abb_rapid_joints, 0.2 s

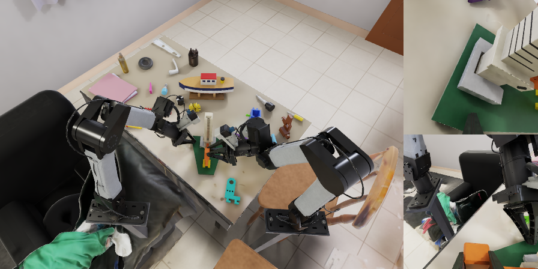R joints 34 92 27 40 -55 -13, 202 -5 113, -3 97 -25, 99 0 -15, 23. L joints -21 108 52 -10 46 30, 293 66 25, -1 -77 -64, -87 -31 38, 0. Camera -189 0 857, 53 3 -85, 5 -100 -1
T_ROB_R: MoveAbsJ [34.4,92.2,26.5,39.7,-54.9,-13.0], vmax, fine, tool0;
T_ROB_R: g_MoveTo 23.0;
T_ROB_L: MoveAbsJ [-21.2,108.4,51.6,-10.4,46.0,29.6], vmax, fine, tool0;
T_ROB_L: g_MoveTo 0.0;

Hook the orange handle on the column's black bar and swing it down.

T_ROB_R: MoveAbsJ [36.5,91.7,23.6,43.5,-50.7,-15.8], vmax, fine, tool0;
T_ROB_R: g_MoveTo 0.0;
T_ROB_L: MoveAbsJ [-21.8,108.8,51.1,-11.0,43.9,29.3], vmax, fine, tool0;
